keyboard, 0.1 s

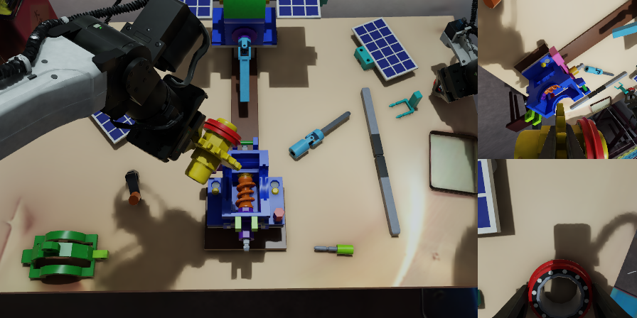R 436 839 547, -12 93 34, 94 1 33, 61. L -73 597 301, 27 96 10, 51 -23 83, 10. Camera 856, -1 91 41, 100 1 0

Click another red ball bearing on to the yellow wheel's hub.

R> x41 L> d3 f2 w3 k3 q2 l1 x10
